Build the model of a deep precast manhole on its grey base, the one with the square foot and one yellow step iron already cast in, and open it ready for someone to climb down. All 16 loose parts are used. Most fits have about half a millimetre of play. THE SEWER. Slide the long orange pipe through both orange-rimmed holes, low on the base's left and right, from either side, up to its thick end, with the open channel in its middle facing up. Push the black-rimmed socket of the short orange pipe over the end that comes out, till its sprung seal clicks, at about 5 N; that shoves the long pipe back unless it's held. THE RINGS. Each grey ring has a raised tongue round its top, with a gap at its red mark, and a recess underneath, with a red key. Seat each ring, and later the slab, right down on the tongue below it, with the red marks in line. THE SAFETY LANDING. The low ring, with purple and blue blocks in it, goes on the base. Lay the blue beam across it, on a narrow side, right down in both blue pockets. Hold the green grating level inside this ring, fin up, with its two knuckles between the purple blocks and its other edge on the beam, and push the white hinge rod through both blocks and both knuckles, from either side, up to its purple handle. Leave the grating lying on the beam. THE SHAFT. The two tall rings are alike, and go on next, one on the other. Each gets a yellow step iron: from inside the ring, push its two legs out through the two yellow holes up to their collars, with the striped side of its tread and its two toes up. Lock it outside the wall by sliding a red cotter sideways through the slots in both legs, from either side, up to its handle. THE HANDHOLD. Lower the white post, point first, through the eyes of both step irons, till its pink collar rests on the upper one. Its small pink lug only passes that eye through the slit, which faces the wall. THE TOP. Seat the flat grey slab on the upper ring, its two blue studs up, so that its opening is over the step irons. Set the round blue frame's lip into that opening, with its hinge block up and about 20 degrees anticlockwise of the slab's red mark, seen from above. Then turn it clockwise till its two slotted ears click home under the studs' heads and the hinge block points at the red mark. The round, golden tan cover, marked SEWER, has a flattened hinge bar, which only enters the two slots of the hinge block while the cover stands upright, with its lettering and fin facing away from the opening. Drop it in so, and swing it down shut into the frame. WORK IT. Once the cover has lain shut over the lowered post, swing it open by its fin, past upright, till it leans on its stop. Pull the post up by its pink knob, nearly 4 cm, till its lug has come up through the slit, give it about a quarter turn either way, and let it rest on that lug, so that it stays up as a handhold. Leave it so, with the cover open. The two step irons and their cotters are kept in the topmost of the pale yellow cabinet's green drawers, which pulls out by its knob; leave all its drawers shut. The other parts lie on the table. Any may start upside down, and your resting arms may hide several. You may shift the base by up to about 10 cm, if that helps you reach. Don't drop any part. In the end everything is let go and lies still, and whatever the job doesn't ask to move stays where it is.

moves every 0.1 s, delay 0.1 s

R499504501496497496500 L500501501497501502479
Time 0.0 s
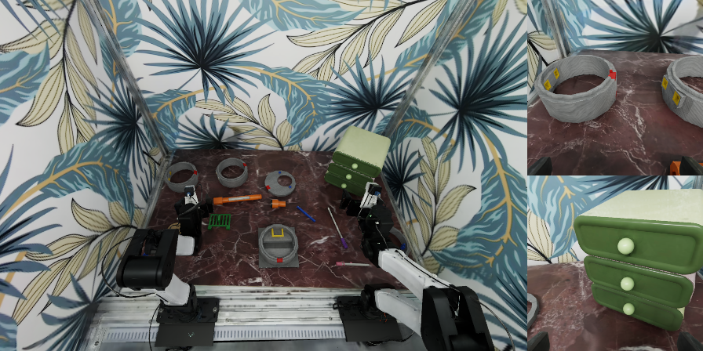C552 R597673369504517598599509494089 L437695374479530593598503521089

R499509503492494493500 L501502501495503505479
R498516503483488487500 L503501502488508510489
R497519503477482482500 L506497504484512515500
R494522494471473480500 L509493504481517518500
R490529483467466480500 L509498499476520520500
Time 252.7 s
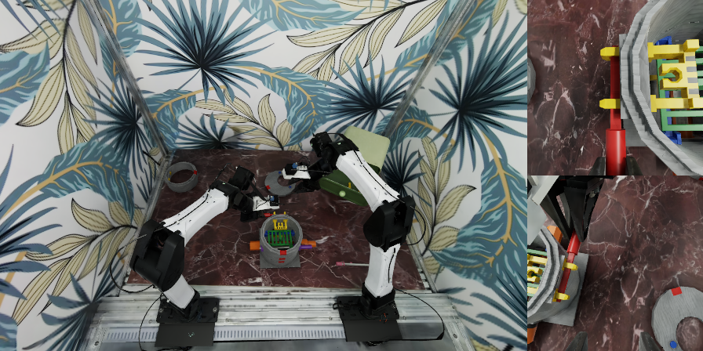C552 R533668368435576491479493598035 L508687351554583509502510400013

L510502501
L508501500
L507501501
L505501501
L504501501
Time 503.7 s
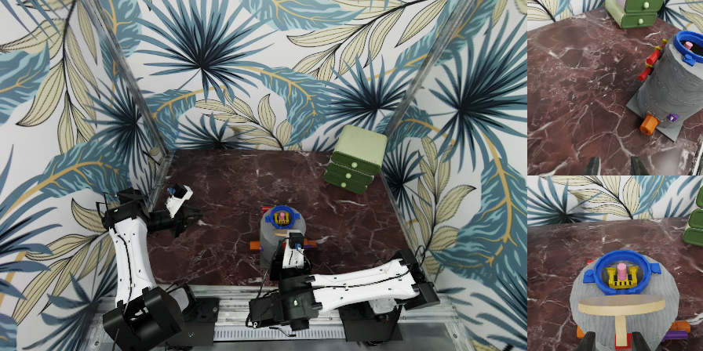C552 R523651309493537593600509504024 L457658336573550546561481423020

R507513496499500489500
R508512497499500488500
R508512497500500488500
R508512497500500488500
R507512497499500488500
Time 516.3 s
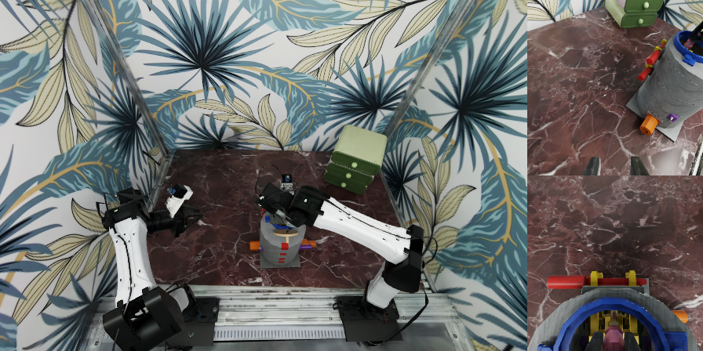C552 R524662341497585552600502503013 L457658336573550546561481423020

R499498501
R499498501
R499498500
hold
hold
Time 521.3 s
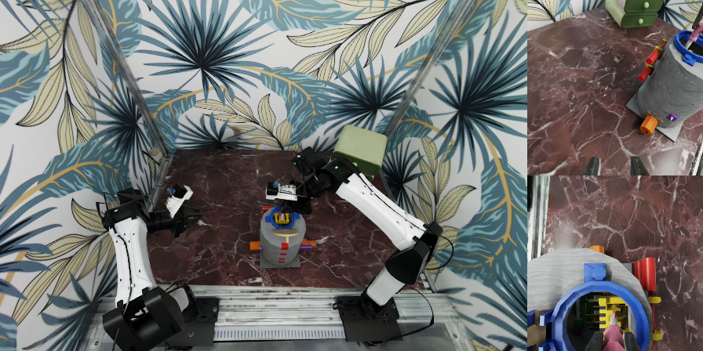C552 R523658340448586498498500600013 L457658336573550546561481423020

R500503500
hold
hold
hold
hold
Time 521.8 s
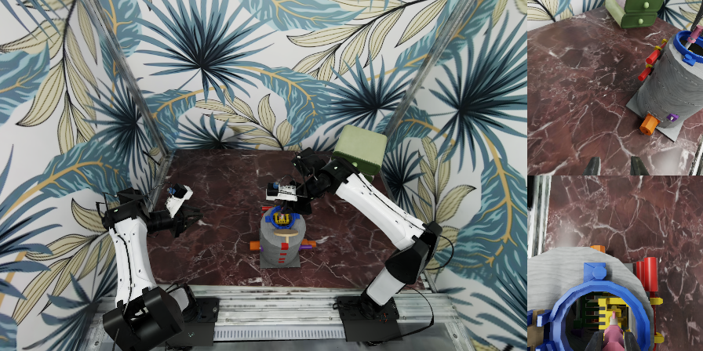C552 R523660340448585497497501600013 L457658336573550546561481423020

hold
R500500500500500500514
R500501500500500500513
R500500500500500500507
R499499498
R500496498
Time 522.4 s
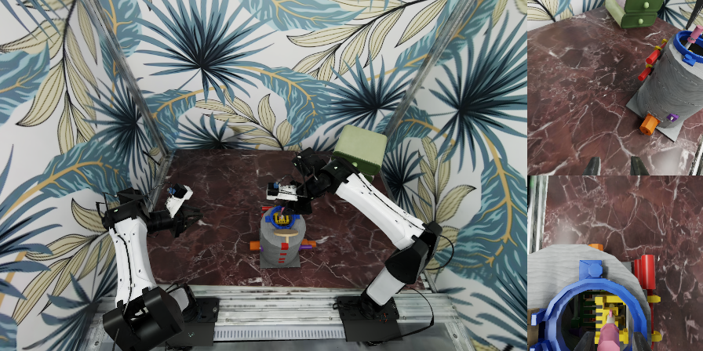C552 R524660341448586498497500600025 L457658336573550546561481423020

R501494498
R502491497
R503489497
R507480496
R512471497
R515466496
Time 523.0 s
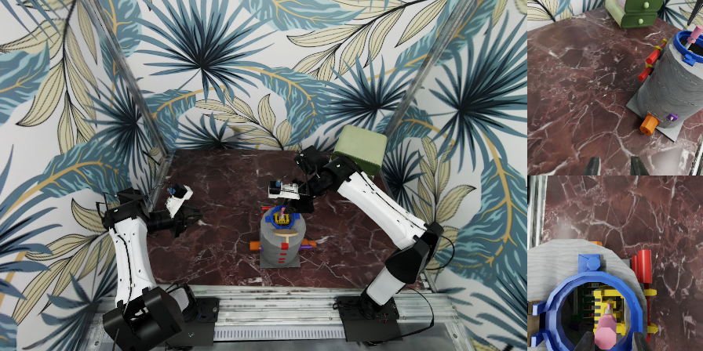C552 R526658342449586499498500600025 L457658336573550546561481423020

R517467494
R511480491496497499500
R505493489494497499500
R499503489493497499500
R497504491494497500500
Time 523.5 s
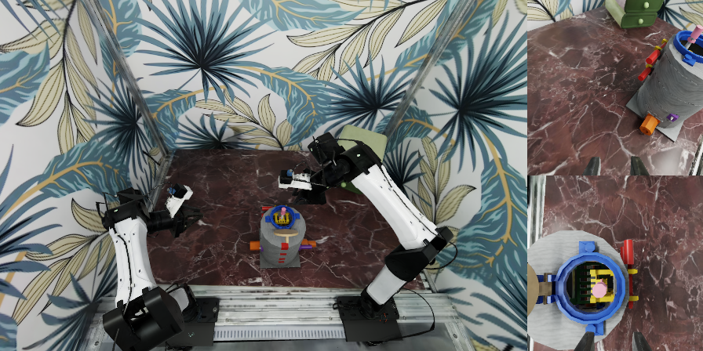C552 R532647343448586503499496600025 L457658336573550546561481423020

R496502492495498501500
R495502493495498501500
R496501494496499501500
R496500496
R497498497
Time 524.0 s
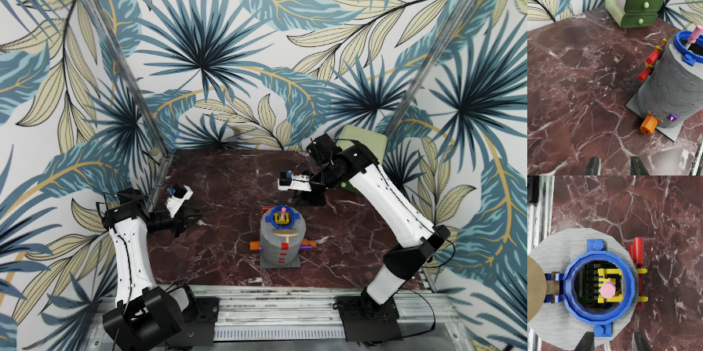C552 R532649342449586498498501600025 L457658336573550546561481423020

R498497498
R498497499
R499497500
hold
hold
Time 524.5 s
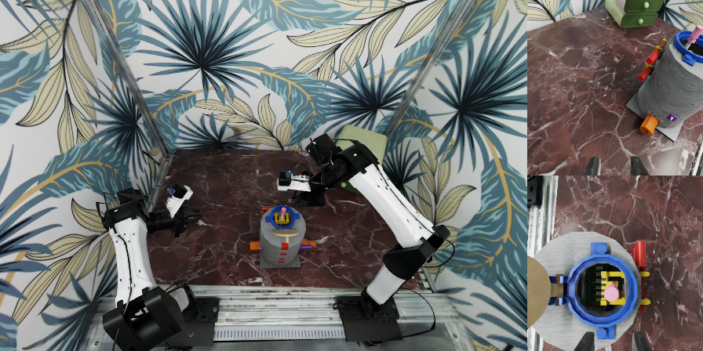C552 R531648341448585498497501600025 L457658336573550546561481423020

hold
hold
hold
hold
hold
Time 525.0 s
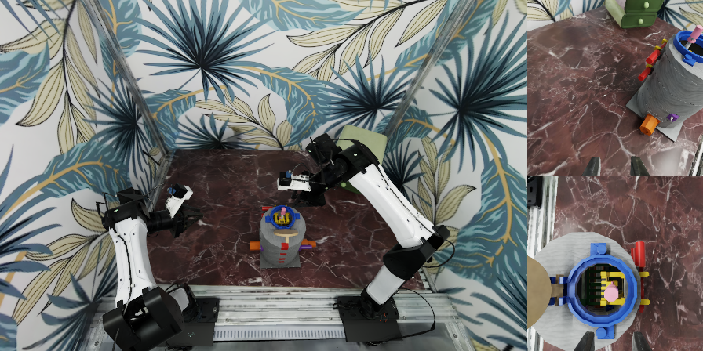C552 R531648341448585498497501600025 L457658336573550546561481423020

hold
hold
hold
hold
hold
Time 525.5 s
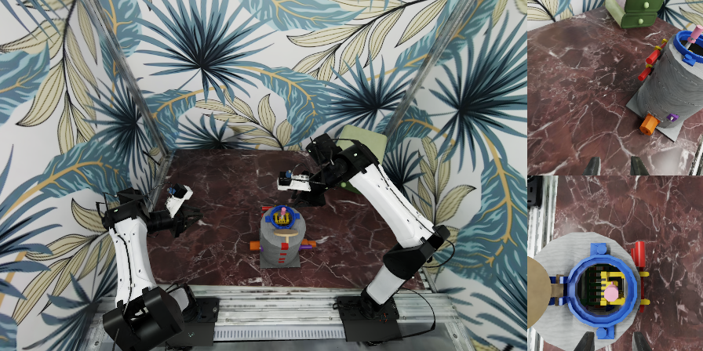C552 R531648341448585498497501600025 L457658336573550546561481423020

hold
hold
hold
hold
hold
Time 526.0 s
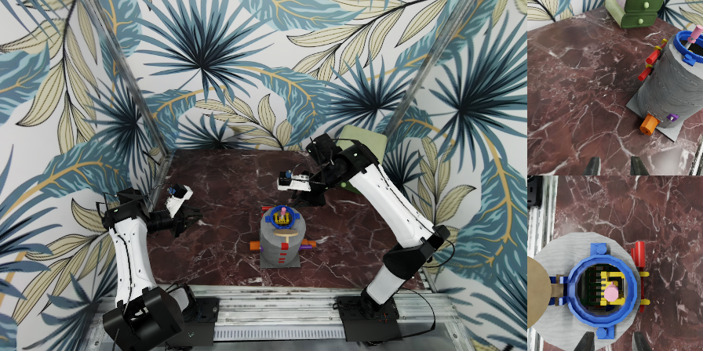C552 R531648341448585498497501600025 L457658336573550546561481423020

done
